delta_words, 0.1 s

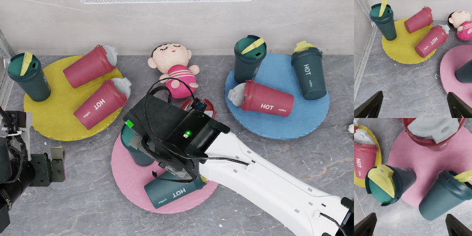R -45 660 312, -19 89 41, 81 38 -45, 93. L -301 642 304, 2 64 77, 100 0 -2, 93. Camera 866, -2 86 51, 100 2 0

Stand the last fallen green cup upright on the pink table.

R right 20 down 10 near 25 tipnear 6 cw 13 tipleft 4 open 1 L right 0 tipaway 0
